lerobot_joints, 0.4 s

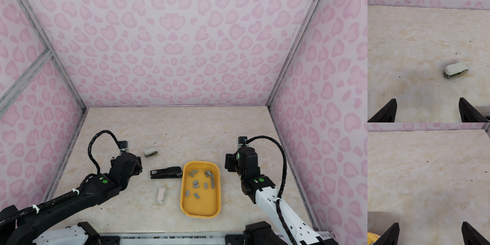R joints 11 56 29 -8 11 8, 316 -277 134, 82 -3 -58, -4 -100 -1, 73. L joints -37 67 33 -7 -35 -26, 308 188 128, 83 7 -56, 9 -100 0, 73. Camera -128 -51 883, 65 0 -76, -1 -100 -1
{"right_j1.pos": 11.4, "right_j2.pos": 55.7, "right_j3.pos": 28.9, "right_j4.pos": -8.4, "right_j5.pos": 11.0, "right_j6.pos": 7.5, "right_grip.pos": 77, "left_j1.pos": -37.5, "left_j2.pos": 67.1, "left_j3.pos": 33.2, "left_j4.pos": -7.5, "left_j5.pos": -34.6, "left_j6.pos": -26.2, "left_grip.pos": 78}

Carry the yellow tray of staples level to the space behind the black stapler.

{"right_j1.pos": 16.9, "right_j2.pos": 52.2, "right_j3.pos": 34.0, "right_j4.pos": -24.0, "right_j5.pos": 14.5, "right_j6.pos": 14.3, "right_grip.pos": 69, "left_j1.pos": -47.7, "left_j2.pos": 72.9, "left_j3.pos": 43.3, "left_j4.pos": -22.6, "left_j5.pos": -38.5, "left_j6.pos": -38.9, "left_grip.pos": 68}
